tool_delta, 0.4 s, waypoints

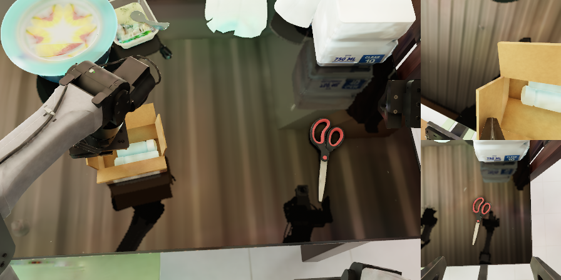R 339 556 296, -1 89 45, 100 0 2, 91. L -202 734 287, -34 94 6, 91 31 26, 0. Camera 858, 3 92 39, 100 -4 0

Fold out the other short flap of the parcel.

R500500500500500500501 L504508502492502499500
